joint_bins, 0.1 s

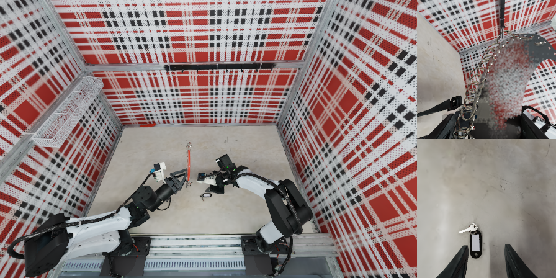R joints 31 89 48 -22 -31 -51, 246 -56 76, 7 64 -76, 100 -3 6, 44. L joints -53 62 18 48 -8 -71, 232 34 244, 70 -71 7, -27 -17 95, 71. Camera -121 -71 894, 64 1 -77, 0 -100 -2

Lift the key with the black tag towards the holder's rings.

128 129 127 129 128 127 122 128 128 128 128 128 128 110
